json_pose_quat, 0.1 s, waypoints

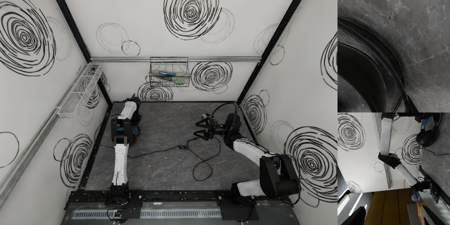R 282 -92 271, 3 100 -1, -11 0 -99, 74. L 477 316 26, -6 16 -98, 90 -43 -13, 25. Camera -131 59 899, 65 0 -76, -1 -100 0
{"right": {"position": [0.282, -0.092, 0.271], "rotation": [0.704, -0.708, 0.051, 0.027], "gripper": 0.074}, "left": {"position": [0.477, 0.316, 0.026], "rotation": [0.085, -0.845, -0.528, -0.017], "gripper": 0.025}}

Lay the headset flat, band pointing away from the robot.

{"right": {"position": [0.283, -0.092, 0.271], "rotation": [0.701, -0.711, 0.052, 0.024]}, "left": {"position": [0.476, 0.314, 0.028], "rotation": [0.085, -0.846, -0.526, -0.008], "gripper": 0.000}}
